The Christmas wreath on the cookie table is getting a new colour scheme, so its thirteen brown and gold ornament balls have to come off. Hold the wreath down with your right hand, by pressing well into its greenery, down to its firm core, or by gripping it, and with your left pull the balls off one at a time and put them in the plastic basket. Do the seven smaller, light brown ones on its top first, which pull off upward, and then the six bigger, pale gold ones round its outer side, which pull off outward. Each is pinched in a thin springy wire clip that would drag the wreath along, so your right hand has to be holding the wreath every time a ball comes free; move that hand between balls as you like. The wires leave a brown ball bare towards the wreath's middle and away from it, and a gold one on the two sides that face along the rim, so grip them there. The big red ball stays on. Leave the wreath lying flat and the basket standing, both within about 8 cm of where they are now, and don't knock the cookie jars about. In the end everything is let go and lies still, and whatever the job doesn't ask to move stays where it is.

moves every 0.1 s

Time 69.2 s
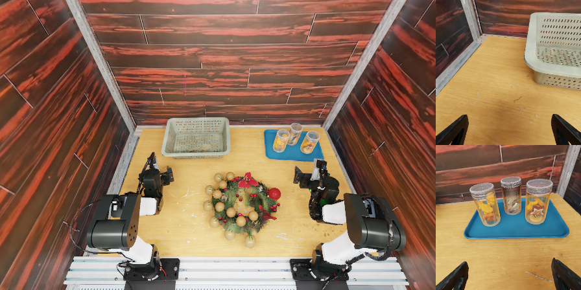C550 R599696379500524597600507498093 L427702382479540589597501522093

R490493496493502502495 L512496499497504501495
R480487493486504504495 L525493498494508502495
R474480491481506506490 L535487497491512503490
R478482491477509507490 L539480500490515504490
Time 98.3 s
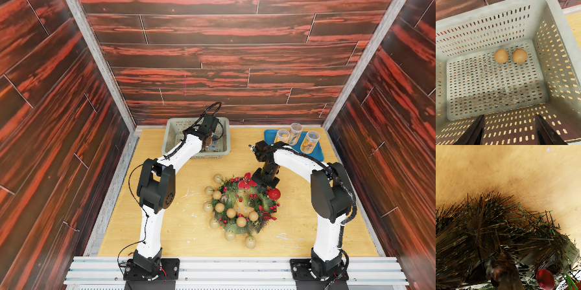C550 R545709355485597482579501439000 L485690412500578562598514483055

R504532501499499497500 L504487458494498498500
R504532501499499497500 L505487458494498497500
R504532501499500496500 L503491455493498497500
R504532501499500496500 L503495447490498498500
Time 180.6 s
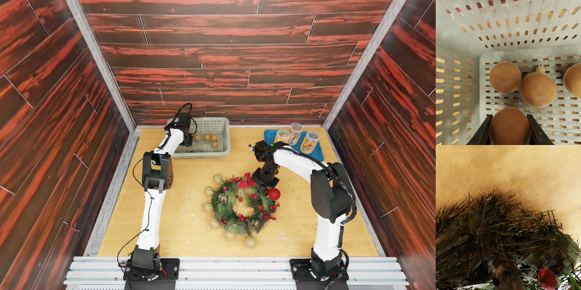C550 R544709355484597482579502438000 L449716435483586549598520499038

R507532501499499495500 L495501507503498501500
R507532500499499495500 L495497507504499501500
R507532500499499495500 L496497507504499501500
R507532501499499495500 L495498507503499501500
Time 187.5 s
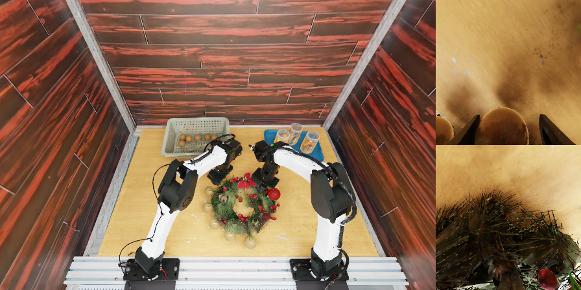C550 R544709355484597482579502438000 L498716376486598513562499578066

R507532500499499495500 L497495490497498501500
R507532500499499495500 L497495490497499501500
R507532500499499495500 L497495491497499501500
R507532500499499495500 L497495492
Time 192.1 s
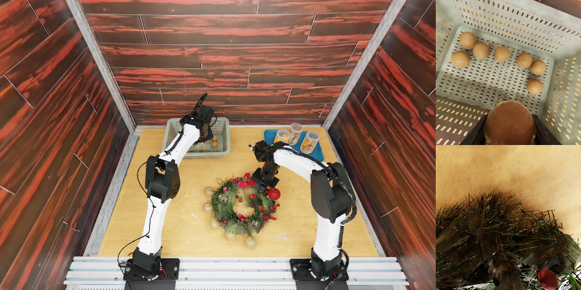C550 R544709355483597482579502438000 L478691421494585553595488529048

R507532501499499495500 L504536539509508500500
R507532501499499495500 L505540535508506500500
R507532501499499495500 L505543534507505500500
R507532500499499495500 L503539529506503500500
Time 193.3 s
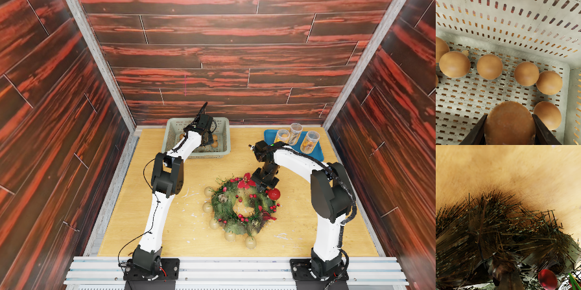C550 R544709355483597482579502438000 L479710431497583556597488523048

R507532501499499495500 L501518520505501499500
R507532501499499495500 L500518519505501499500
R507532501499499495500 L501514518505500499500
R507532500499499495500 L501511518505500499500
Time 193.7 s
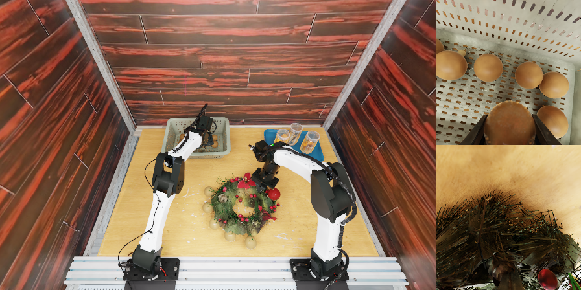C550 R544709355483597482579502438000 L478713432497583556597488522048

R507532501499499495500 L501509517505500499500
R507532501499499495500 L500509515505500499500
R507532501499499495500 L500510514504500499500
R507532501499499495500 L500510514504500499500
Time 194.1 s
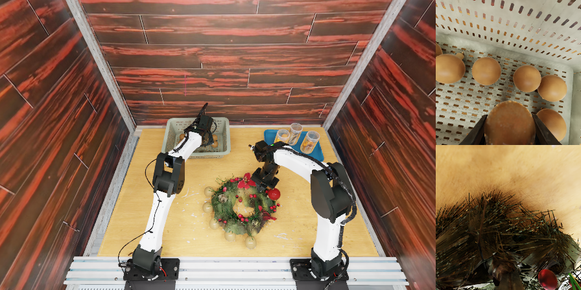C550 R544709355483597482579502438000 L479713434497582557597488522048

R507532501499499495500 L500509512504500499500
R507532501499499495500 L500505509504501499500
R507532501499499495500 L501499507503501499500
R507532501499499495500 L501499503
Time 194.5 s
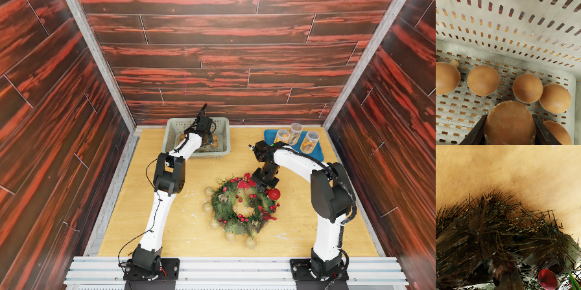C550 R544709355483597482579502438000 L479715437498580560597486522048

R507532501499499495500
R507532501499499495500 L500502498
R507532501499499495500 L500502498
R507532501499499495500 L500502498
R507532501499499495500 L500502498
R507532501499499495500 L499502498
R507532501499499495500 L499502498
R507532501499499495500 L500502498
R507532501499499495500 L499502498
R507532501499499495500 L499502498
R507532500499499495500 L500502498
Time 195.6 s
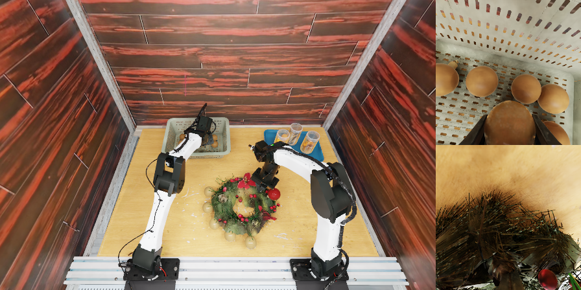C550 R544709355483597482579502438000 L479714437499580560597486521048

R507532500499499495500 L500501498
R507532500499499495500
R507532501499499495500
R507532500499499495500
R507532500499499495500
R507532501499499495500
R507532501499499495500
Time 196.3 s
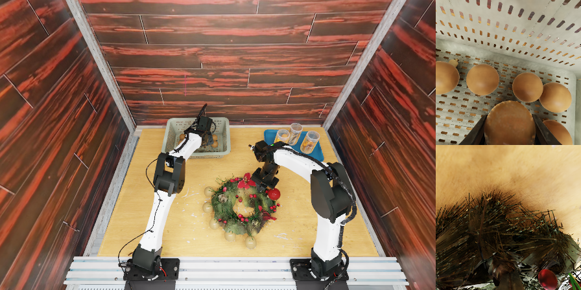C550 R544709355483597482579502438000 L479715436499580559597486521048

R507532501499499495500 L500499500501500500514
R507532500499499495500 L500499500501500500510
R507532501499499495500 L500498501501500500506
R507532501499499495500 L501493504
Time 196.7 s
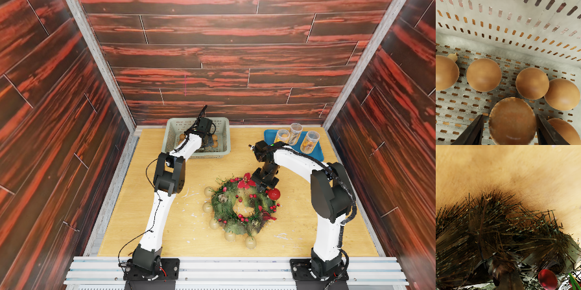C550 R544709355483597482579502438000 L478717435498582558597487522058

R507532501499499495500 L501492505
R507532501499499495500 L501492505
R507532501499499495500 L501492504
R507532501499499495500 L501483500
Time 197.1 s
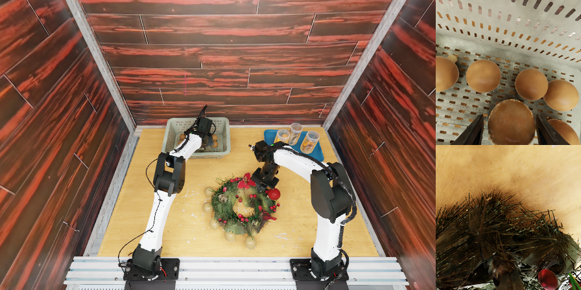C550 R544709355483597482579502438000 L478717435498581558597487521058

R507532500499499495500 L501474495
R507532500499499495500 L501458488
R507532501499499495500 L501443482501502500500
R507532501499499495500 L501434475501510502508
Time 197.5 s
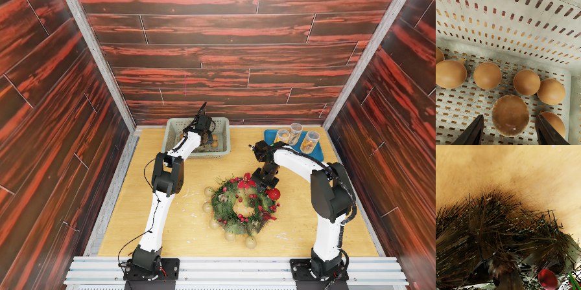C550 R544709355483597482579502438000 L478708434499580560597486521060

R507532501499499495500 L501435469500517503508
R507532501499499495500 L503450462497524505505
R507532501499499495500 L506464459495527506500
R507532501499499495500 L508477456495529507500
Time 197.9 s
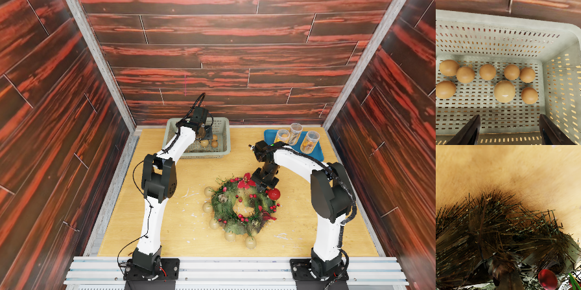C550 R544709355483597482579502438000 L479691426508580560599490500066

R507532501499499495500 L507484455494530506500
R507532501499499495500 L507487454495530506500
R507532501499499495500 L508486457497531505500
R507532501499499495500 L507488457497530505500
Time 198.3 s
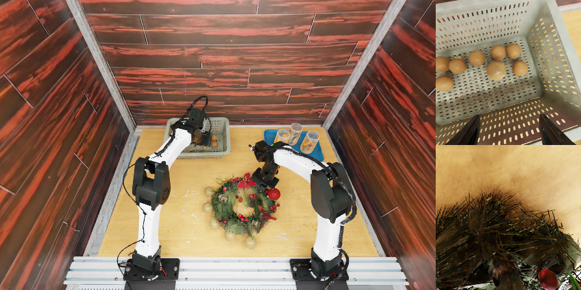C550 R544709355483597482579502438000 L481689414518583553596496473066

R507532501499499495500 L507490458497530505500
R507532501499499495500 L507493458497530505500
R507532500499499495500 L506496456497531505500
R507532501499499495500 L506497455497531504500
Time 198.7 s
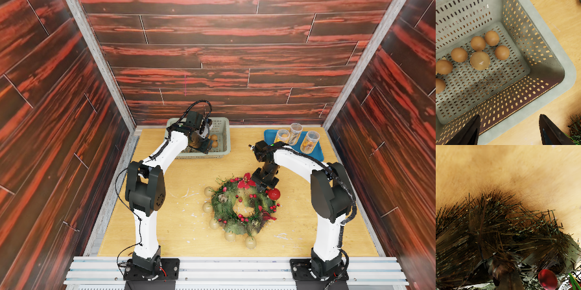C550 R544709355483597482579502438000 L483687403527585544585500447066

R507532500499499495500 L507496455496531504500
R507532501499499495500 L507495456497530504500
R507532501499499495500 L507495455496530504500
R507532501499499495500 L507497452496531504500
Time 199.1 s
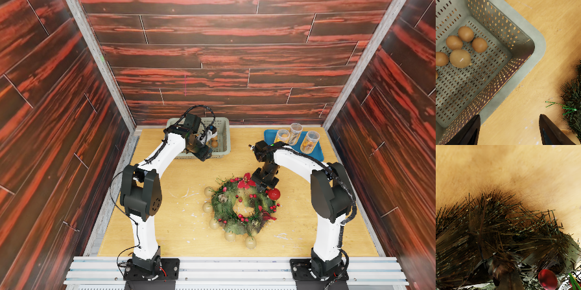C550 R544709355483597482579502438000 L484687394533588535567503426066

R507532501499499495500 L507497451495531504500
R507532500499499495500 L507498450495531504500
R507532501499499495500 L508498448495531504500
R508532500499499495500 L509498446494531504500
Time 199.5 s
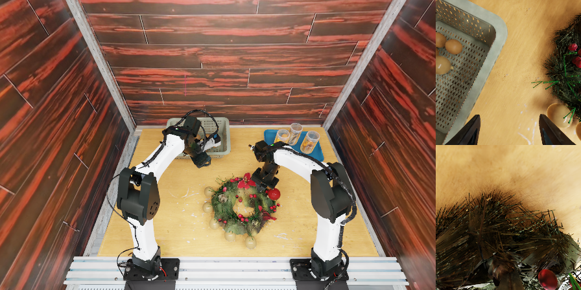C550 R544709355483597482579502438000 L485687383536590523544505411066

R507532500499499495500 L509498445494531504500
R507532501499499495500 L508502444494531503500
R507532501499499495500 L507506442494531503500
R507532501499499495500 L505514443493531504500
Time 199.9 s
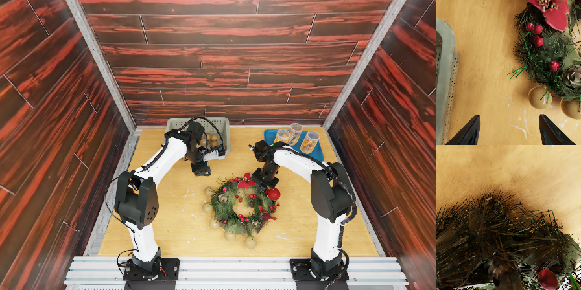C550 R544709355483597482579502438000 L488688371536593510516505401066

R507532501499499495500 L506520447494530504500
R507532500499499495500 L504530456494527503500
R507532500499499495500 L502536465494523502500
R507532501499499495500 L502533476496518500500
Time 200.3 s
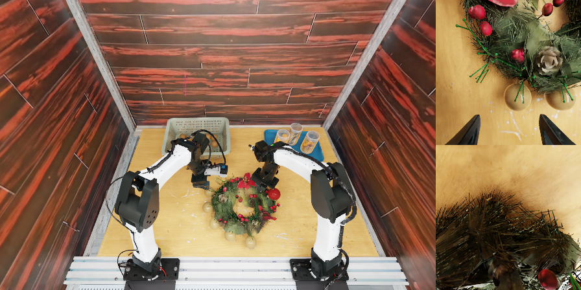C550 R544709355483597482579502438000 L488698360531595498491501400066

R508532500499499495500 L503531484497512499500
R507532500499499495500 L504530488497507498500
R507532500499499495500 L504529489496504498500
R507532501499499495500 L504527490495503499500
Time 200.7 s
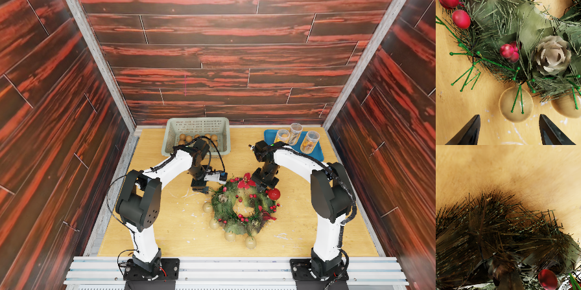C550 R544709355483597482579502438000 L488705359531595498485503401066

R507532501499499495500 L504523490495502499500
R507532501499499495500 L503520489495502499500
R507532500499499495500 L502518487494502499500
R507532500499499495500 L501517487494501499500
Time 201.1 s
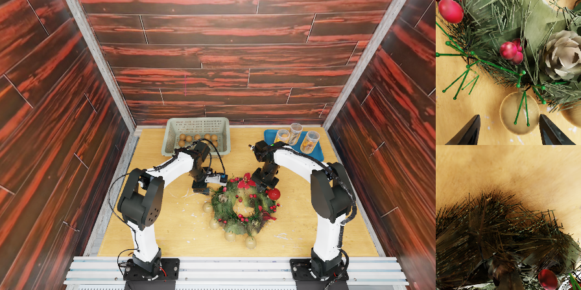C550 R544709355483597482579502438000 L489709360532595499484504401066

R508532501499499495500 L501518487493501499500
R507532501499499495500 L501519487494501499500
R507532500499499495500 L502517488494501499500
R507532500499499495500 L502513489495501499500
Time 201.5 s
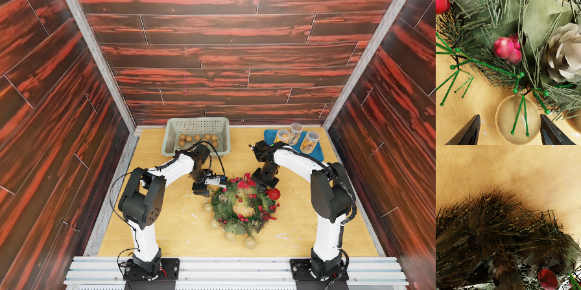C550 R544709355483597482579502438000 L488712359532595498484503401066

R508532501499499495500 L502510489494501499500
R508532500499499495500 L502508489494501499500
R507532500499499495500 L502508489494501499500
R507532500499499495500 L502508489495501499500
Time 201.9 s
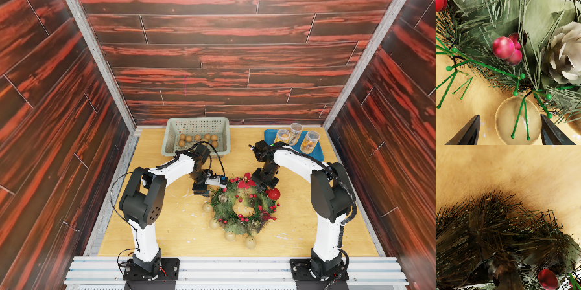C550 R544709355483597482579502438000 L489713359532595497483503401066

R507532500499499495500 L501506489495501499500
R507532501499499495500 L500504490496501500500
R507532500499499495500 L500502493497500500500
R508532500499499495500 L500501495
